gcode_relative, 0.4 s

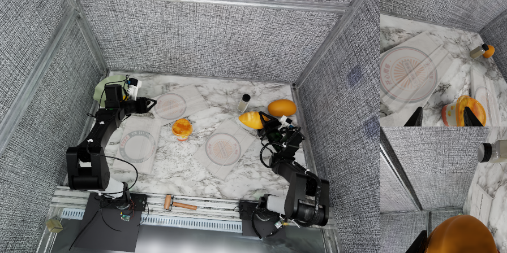R 370 -266 197, 88 48 -4, -6 4 -100, 45. L 405 223 199, 60 -66 -45, -37 -73 58, 44. Camera -139 26 983, 48 1 -87, 7 -100 2

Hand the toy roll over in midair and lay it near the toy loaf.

T1 G91 G1 X1.7 Y-104.0 Z-37.9 A-5.2 B11.0 C-24.6 S0.0
T2 G91 G1 X32.5 Y82.1 Z-33.1 A24.7 B3.8 C-5.1 S43.9
